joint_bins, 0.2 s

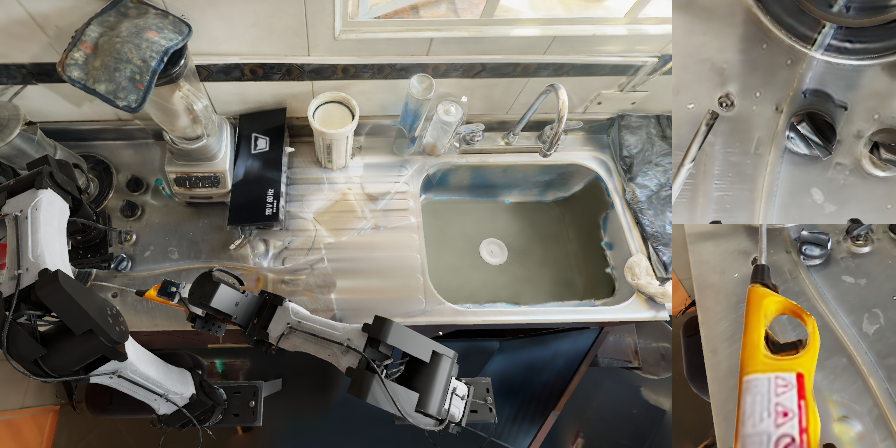R joints 67 114 73 4 -7 -5, 196 268 95, 20 77 -60, 97 -26 -1, 39. L joints 31 113 95 -74 -14 -76, 294 463 106, -14 19 -97, 95 28 -9, 55. Camera 67 -14 841, 37 -1 -93, -1 -100 0

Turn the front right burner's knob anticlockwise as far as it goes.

116 119 110 136 115 119 0 128 124 131 124 131 146 150
